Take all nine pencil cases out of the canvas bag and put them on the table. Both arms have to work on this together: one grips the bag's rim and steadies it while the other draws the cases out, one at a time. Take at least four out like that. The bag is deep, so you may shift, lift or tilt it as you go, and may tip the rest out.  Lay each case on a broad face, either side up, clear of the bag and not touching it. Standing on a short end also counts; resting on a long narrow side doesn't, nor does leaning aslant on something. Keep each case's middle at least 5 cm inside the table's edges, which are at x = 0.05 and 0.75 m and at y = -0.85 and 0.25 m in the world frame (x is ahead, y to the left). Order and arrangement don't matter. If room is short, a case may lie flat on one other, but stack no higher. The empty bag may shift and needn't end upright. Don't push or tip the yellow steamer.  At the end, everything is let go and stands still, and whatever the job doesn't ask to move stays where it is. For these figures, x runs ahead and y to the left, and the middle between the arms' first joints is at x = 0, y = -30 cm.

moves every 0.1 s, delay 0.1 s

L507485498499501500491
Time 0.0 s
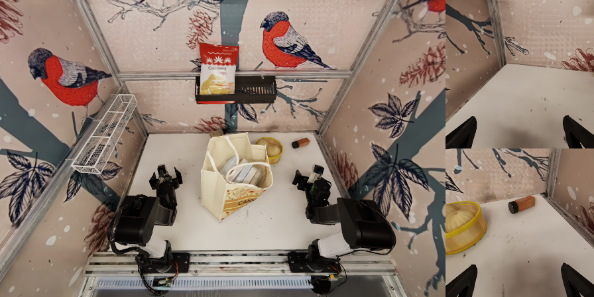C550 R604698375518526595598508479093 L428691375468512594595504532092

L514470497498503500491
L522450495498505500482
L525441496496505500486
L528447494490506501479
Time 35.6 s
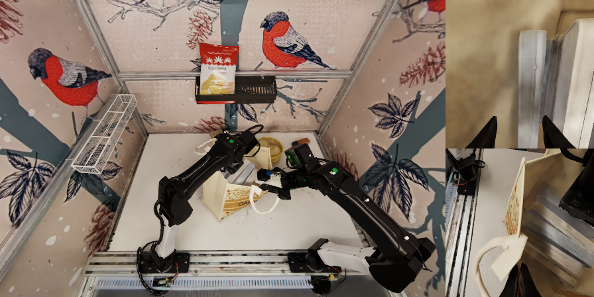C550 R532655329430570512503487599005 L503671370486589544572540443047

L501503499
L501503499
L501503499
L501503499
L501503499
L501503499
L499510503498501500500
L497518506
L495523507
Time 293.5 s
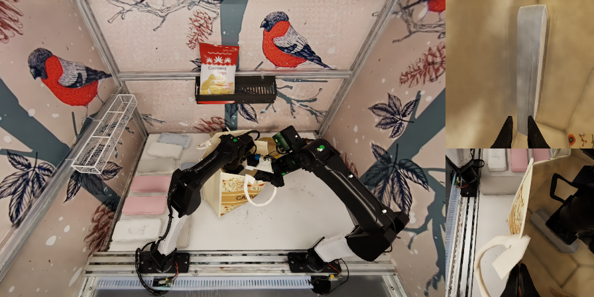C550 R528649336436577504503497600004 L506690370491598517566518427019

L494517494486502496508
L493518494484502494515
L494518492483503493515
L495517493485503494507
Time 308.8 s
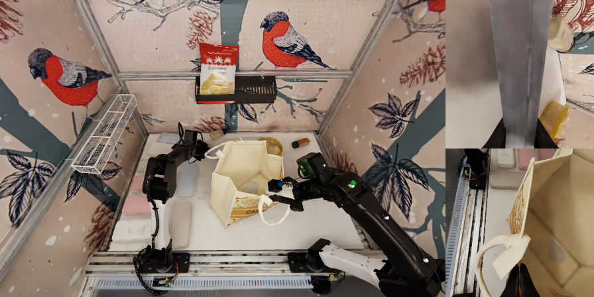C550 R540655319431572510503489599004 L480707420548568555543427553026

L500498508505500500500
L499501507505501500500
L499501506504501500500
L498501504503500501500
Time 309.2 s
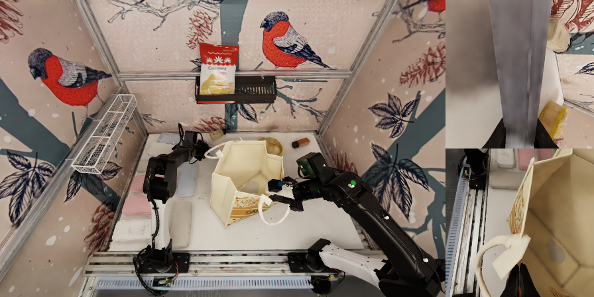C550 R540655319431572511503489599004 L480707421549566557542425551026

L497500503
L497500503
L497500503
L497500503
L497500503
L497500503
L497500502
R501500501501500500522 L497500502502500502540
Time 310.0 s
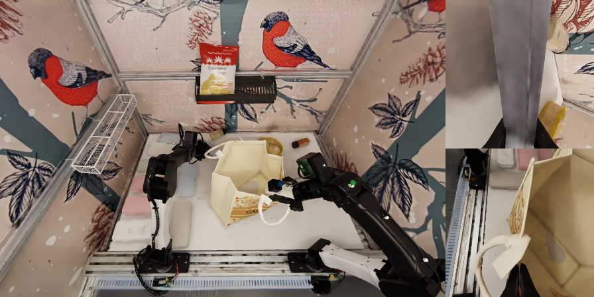C550 R540655319431572511503489599004 L480708421549565557542424550026

R501500501501500500522 L497500502502500502540
R501501500500500500514 L499496503503501501523
R502501499 L501484506505501499500
R502502498 L502476508507502498500
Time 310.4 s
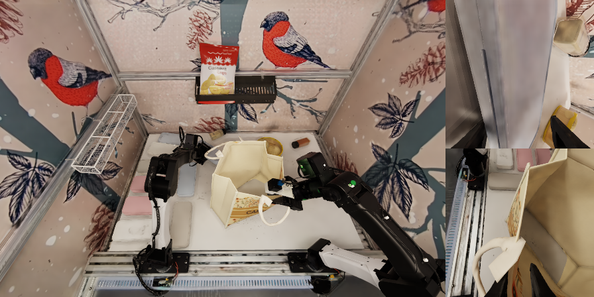C550 R540654320430571511503487599024 L479714419546570555543428554065

R502502498 L503475508508502498500
R502502498499500499516 L498477503507502498500
R502502498499500499516 L494479499507502498500
R506492496499500499510 L490478495508502498500
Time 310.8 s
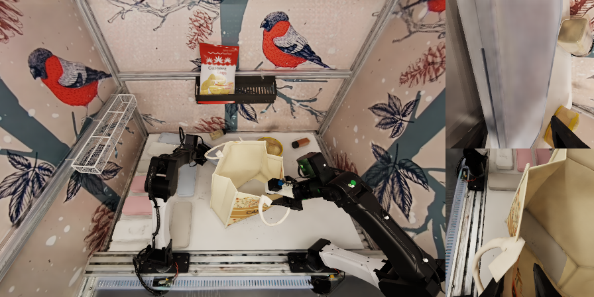C550 R540654320430571512504487599036 L479715419546570555544429555065

R510483493 L488477490508502498500
R514474491 L485473487506502498500
R516473487 L484469487505501499500
R518480484499498497500 L487455491505501499500
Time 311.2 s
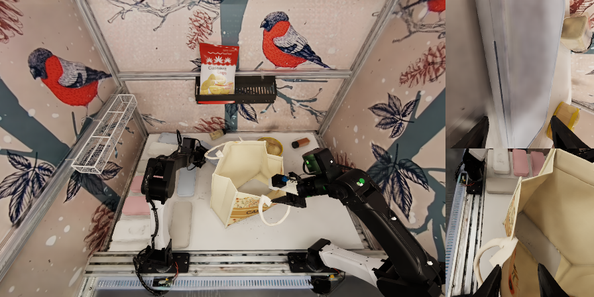C550 R541647321429569515506485599041 L476715415547568556544427552065

R518486483500498497500 L490440494505501499500
R517492483500497497500 L494434499506502498500
R518492483504498498500 L487428500509502498500
R521491481508498499500 L479425500511502498500
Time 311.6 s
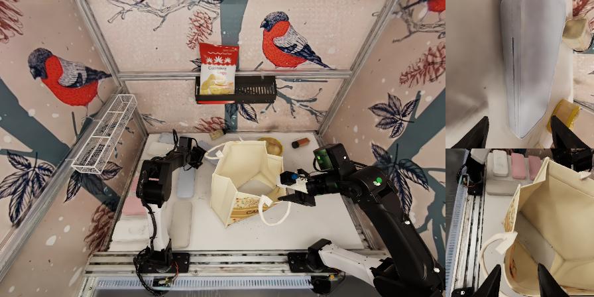C550 R545641319429568517506482598041 L473712411546571553544430556065

R519492482509498500500 L478431499511502498500
R520491481512497501500 L473434498511503498500
R520492482513497501500 L473437495511504498500
R517495484511497500500 L477442496511504498500
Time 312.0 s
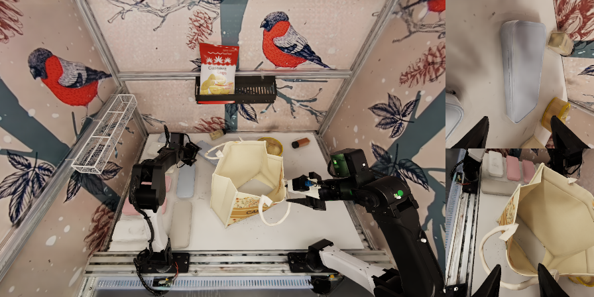C550 R550637317428565525507472596041 L465702409545571555544429556065

R510499486506496499500 L478441496512504498500
R504503488501495499500 L482443497513504498500
R501506492498496498500 L484445497513504498500
R501506493498497498500 L489450499512504498500
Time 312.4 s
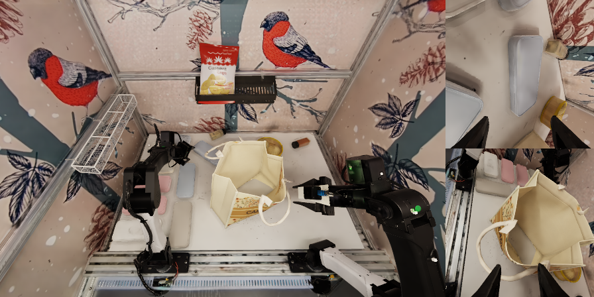C550 R554634314427560532507460591041 L456696406545570555543429555065

R501506493497498498500 L492453499512504498500
R501506494497498498500 L493455499511504498500
R501506494497498498500 L492453499512504498500
R501506494497499498500 L492452500512503499500
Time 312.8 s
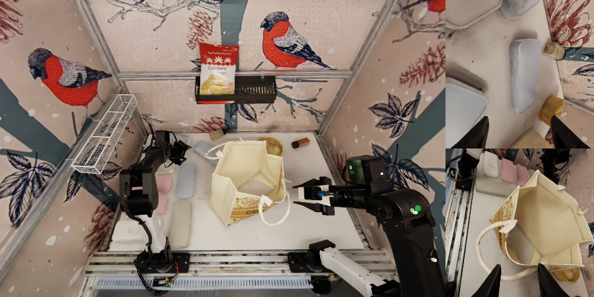C550 R554634314427560532507459591041 L452694405546570555543428555065

R501506494496499498500 L494452501512503499500
R502506494496499498500 L496453501512504499500
R502506494496499498500 L495453502512503499500
R501506494497499498500 L493452502513503499500
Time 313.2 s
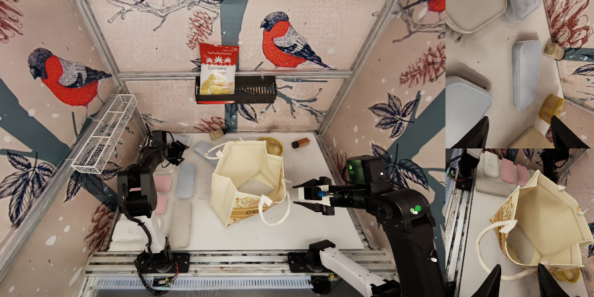C550 R554634314427560532506459591041 L450693404546570555543428555065

R501505493497498499500 L495451503513503499500
R502505494497499499500 L497451504513503499500
R501505494497499498500 L500453505513503499500
R501506494497499498500 L501454506513503499500
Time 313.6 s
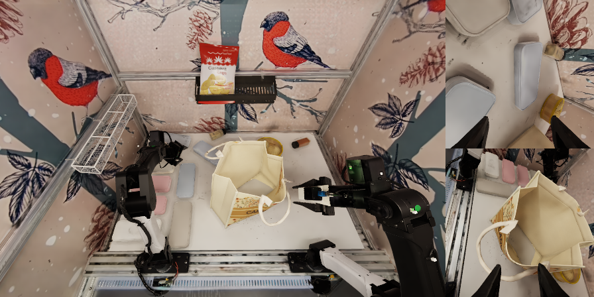C550 R554634314426560532506459591041 L448693403546570555543428555065

R502506494497499498500 L500454506513503499500
R502506495497499498500 L500454506513503499500
R502506495497499498500 L500454506513503499500
R502506494497499498500 L500454506513502499500
R502506494496499498500 L500454506513502499500
R502506494496499498500 L500458506512502500500
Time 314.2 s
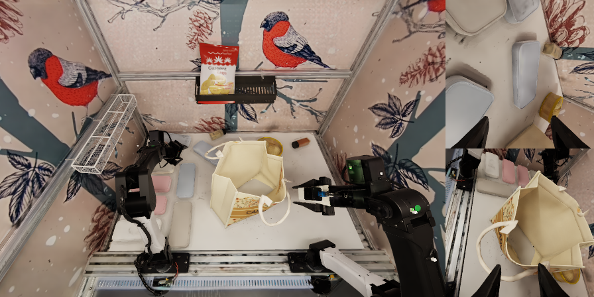C550 R554634314426560532506459591041 L448691403547568556543427553065

R502506494496499498500 L500465505510502500500
R501505494497499498500 L500470505509502500500
R501505494497500499500 L500472504508501500500
R501504495 L500472504508501499500
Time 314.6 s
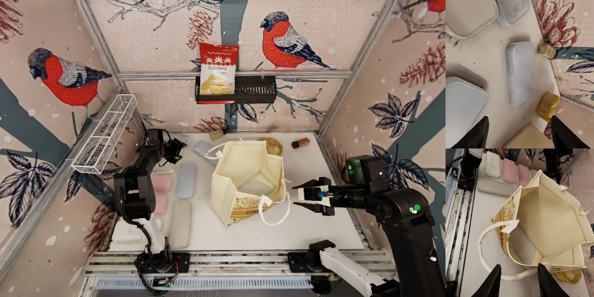C550 R554634313426560531505460591041 L448688404547567557544426551065

R502504496 L500472504508501499500
R502504496 L500472504508501500500
R502504496 L500472504508501500500
R501504495 L500472504508501500500
R501504495 L500472504508501500500
R501504495 L500472504508501500500
R502504496 L500474503507501499500
R502504496 L500481502506501499500
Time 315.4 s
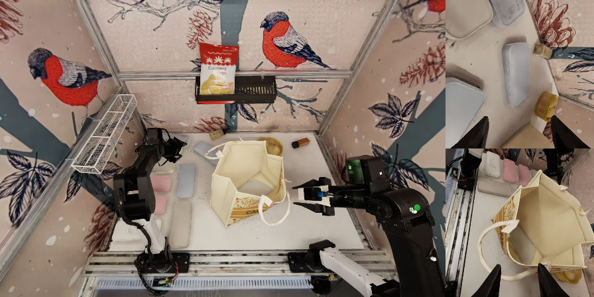C550 R554634313426560531505460591041 L448685404547565559544424548065

R501504495 L500491501503501499500
R501504496
R501503496
R501503497
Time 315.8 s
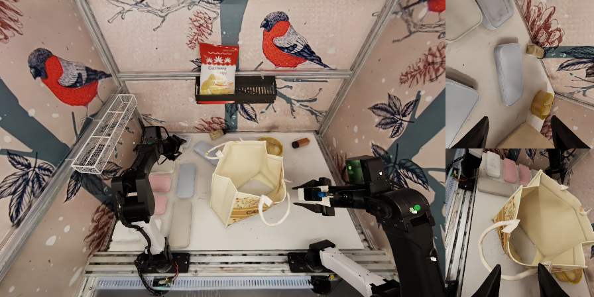C550 R554634313427560531505460592041 L448681404548563561543422546065

R501503496
R501504496 L499501502
R501504497 L499501502
R501504497 L499501502
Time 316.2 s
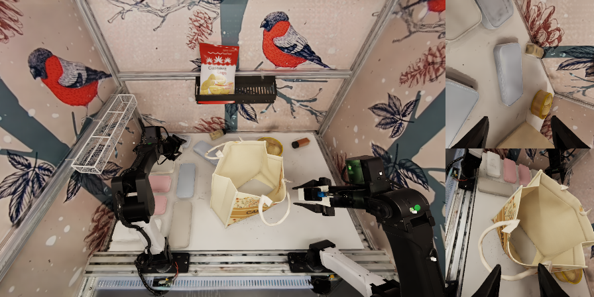C550 R554634313427560531505460592041 L448681404548563561543422545065

R501504497 L500501502
R501504497 L500501502
R501504497 L500501502
R501504497 L500501502
R501504497 L500501502
R501503497 L500501502
R501503498 L500501502
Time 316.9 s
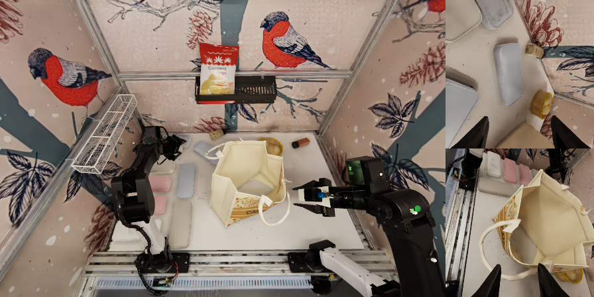C550 R554635313427561531505460592041 L448681404549563561543422545065

done
